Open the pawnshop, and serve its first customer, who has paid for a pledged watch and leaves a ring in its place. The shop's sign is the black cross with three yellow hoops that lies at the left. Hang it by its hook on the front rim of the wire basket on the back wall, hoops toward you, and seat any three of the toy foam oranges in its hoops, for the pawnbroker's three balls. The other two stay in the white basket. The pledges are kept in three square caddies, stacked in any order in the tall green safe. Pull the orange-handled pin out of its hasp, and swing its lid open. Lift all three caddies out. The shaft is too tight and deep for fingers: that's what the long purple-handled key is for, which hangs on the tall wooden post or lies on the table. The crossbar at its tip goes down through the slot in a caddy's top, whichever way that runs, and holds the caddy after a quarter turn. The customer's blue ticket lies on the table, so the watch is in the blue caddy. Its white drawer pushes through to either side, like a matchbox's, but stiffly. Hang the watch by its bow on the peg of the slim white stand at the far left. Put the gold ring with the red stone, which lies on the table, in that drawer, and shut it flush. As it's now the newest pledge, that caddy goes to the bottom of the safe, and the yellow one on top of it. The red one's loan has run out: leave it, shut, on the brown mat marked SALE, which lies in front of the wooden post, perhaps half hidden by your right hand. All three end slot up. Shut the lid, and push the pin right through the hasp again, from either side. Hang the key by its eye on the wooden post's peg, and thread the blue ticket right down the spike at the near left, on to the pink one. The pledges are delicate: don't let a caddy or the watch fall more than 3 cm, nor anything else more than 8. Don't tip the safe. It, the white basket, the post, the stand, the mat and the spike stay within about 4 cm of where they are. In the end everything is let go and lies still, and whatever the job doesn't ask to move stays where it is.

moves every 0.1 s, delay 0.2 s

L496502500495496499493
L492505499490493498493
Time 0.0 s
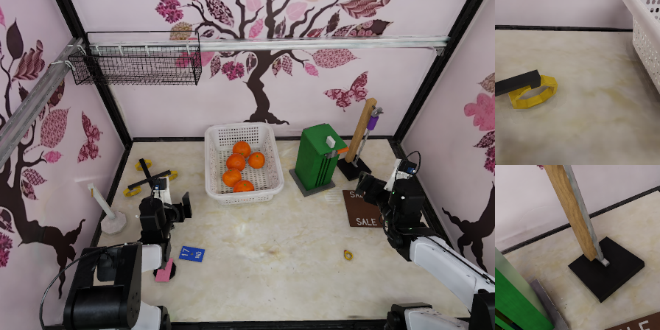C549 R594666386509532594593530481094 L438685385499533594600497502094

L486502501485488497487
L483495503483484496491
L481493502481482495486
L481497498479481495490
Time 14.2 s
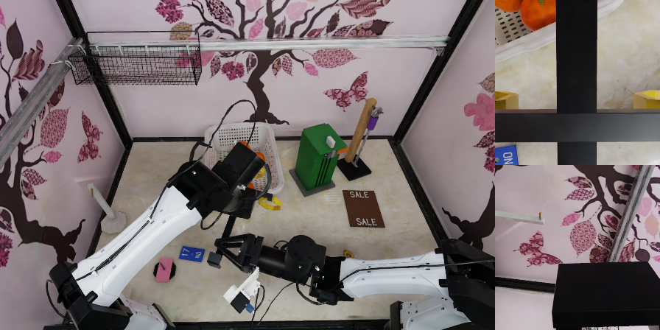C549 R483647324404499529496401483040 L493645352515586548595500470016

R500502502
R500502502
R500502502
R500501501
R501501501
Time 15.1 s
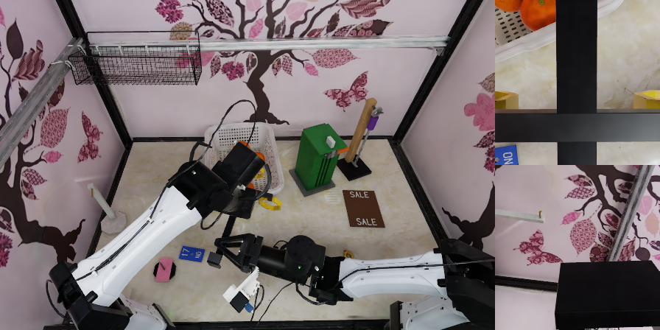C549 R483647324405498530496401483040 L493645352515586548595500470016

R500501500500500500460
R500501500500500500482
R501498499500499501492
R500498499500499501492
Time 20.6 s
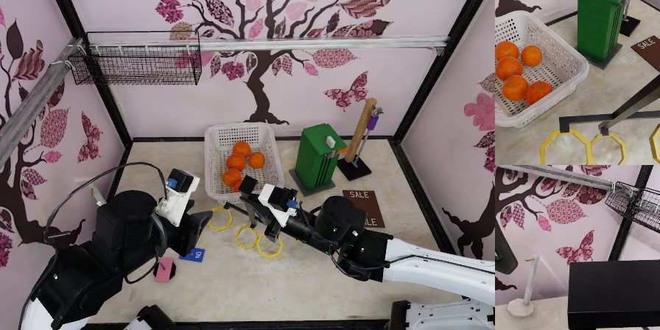C549 R497617338413492548549479585008 L476621332550545574583499445046

R491509521471502510492 L503497500
R491507521471502511492
R492506521471502511492
R492506521470502511492
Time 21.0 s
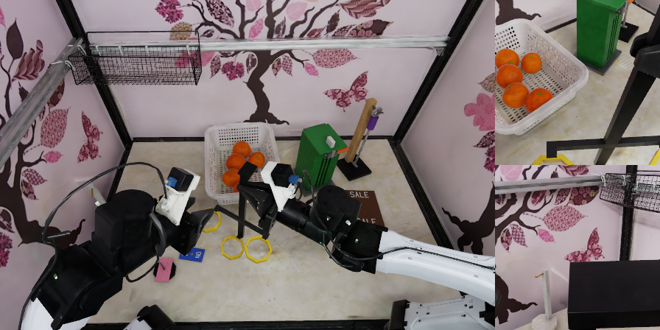C549 R495615343415493552551506586008 L476620333550544575583500444046

R492506520470502511492
R491508520471502511492
R492512516477501506492
R493514515478501505492
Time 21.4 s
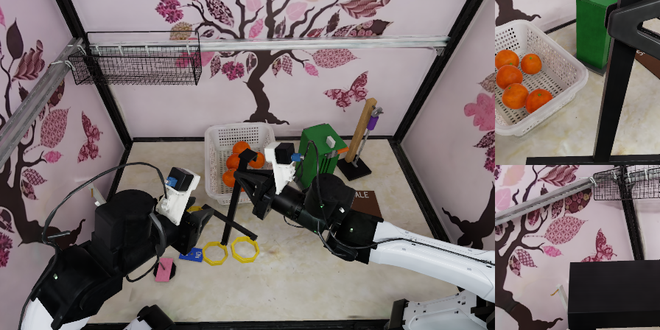C549 R493611348417493555549534580008 L476620333551544574583500444046

R493515515480501504492
R493513514480501504492
R494514513483501503492
R494514512485501502492
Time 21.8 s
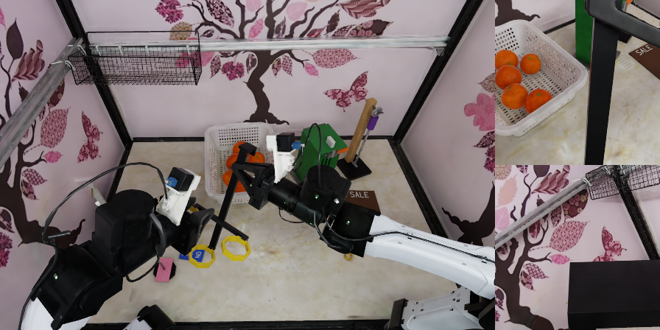C549 R492610351418494556546550573008 L476620333551544574583500444046

R494514512486501502492
R493513513486501502492
R494513512487501501492
R495514510490501499492
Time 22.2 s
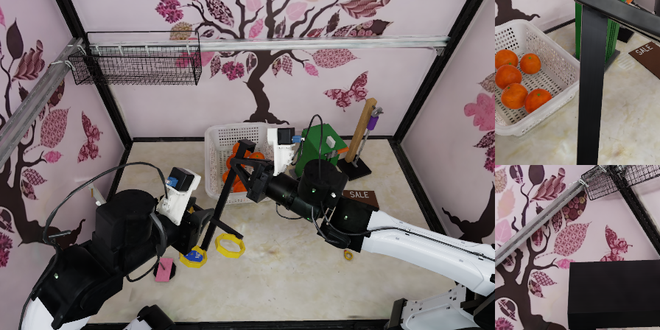C549 R492609353418495557544559568008 L476620333551544574583500444046

R496515507492501498492
R496517506494501497492
R496517506494501496492
R496517506495500496492
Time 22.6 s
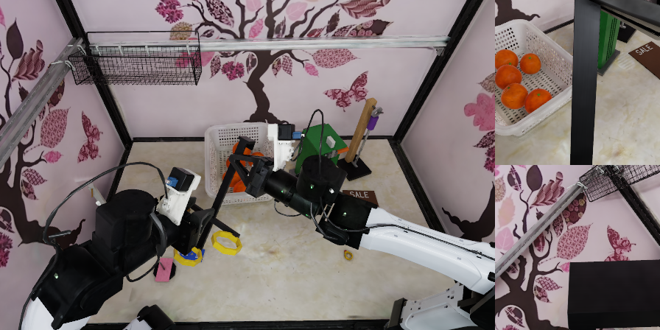C549 R491608354419495558542563565008 L476620333551544574583500444046

R495517506495500496492
R496515505496500497492
R497510503497500498492
R499504501
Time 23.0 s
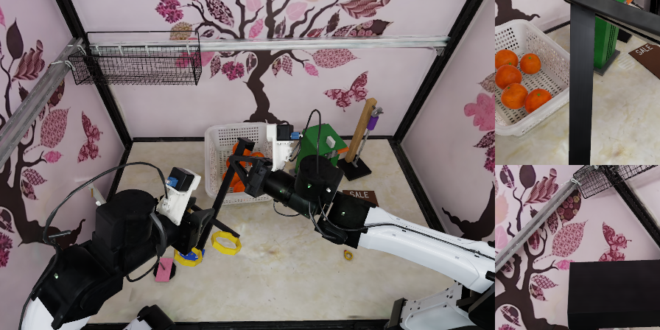C549 R491611355419499559545564563008 L476620333551544574583500444046

hold
R500498500
R500498500
R500498499
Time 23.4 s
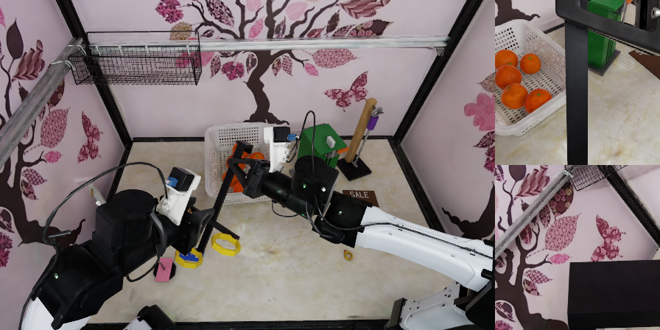C549 R490613356419501559545565561008 L477620333551544574582500443046

R500498500
R500498500
R500498499
R500498500
R500498500
R500498499
R500498500 L507504510501501498500
R500498500 L514506519502501496500
R500498499 L515507519502501496500
R500498500 L516509521501501497500
L514507520502500497500
L512507519502500497500
L509506515502500498500
